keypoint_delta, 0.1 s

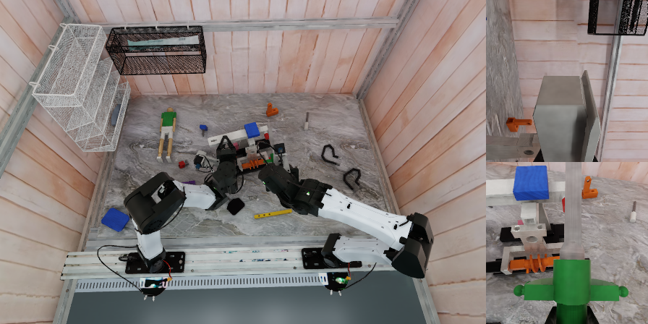R 101 758 406, -9 58 81, 99 -5 14, 20. L -71 784 529, -10 -1 100, -1 -100 -1, 24. Camera 966, -1 87 49, 100 1 0

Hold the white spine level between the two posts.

R500500500520499503480501497 L494518501498530501497482499
